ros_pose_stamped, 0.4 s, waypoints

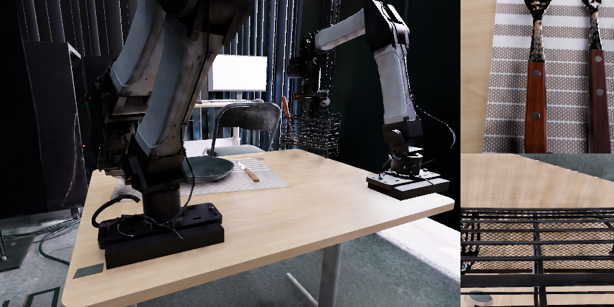R 339 -266 152, -2 1 -100, -96 -27 2, 1. L 232 355 40, 62 -7 -78, -12 -99 -1, 14. Camera -423 365 249, 89 -38 -24, -39 -92 0
right_pose: {position: {x: 0.3386, y: -0.2663, z: 0.1519}, orientation: {x: 0.795, y: -0.606, z: -0.012, w: 0.003}}
right_gripper: {position: 0.0010}
left_pose: {position: {x: 0.2317, y: 0.3552, z: 0.0401}, orientation: {x: 0.943, y: -0.059, z: 0.328, w: 0.015}}
left_gripper: {position: 0.0144}

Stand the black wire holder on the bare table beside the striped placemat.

right_pose: {position: {x: 0.3402, y: -0.2661, z: 0.1540}, orientation: {x: 0.796, y: -0.605, z: -0.010, w: 0.001}}
right_gripper: {position: 0.0000}
left_pose: {position: {x: 0.2379, y: 0.3570, z: 0.0463}, orientation: {x: 0.938, y: -0.062, z: 0.341, w: 0.009}}
left_gripper: {position: 0.0000}
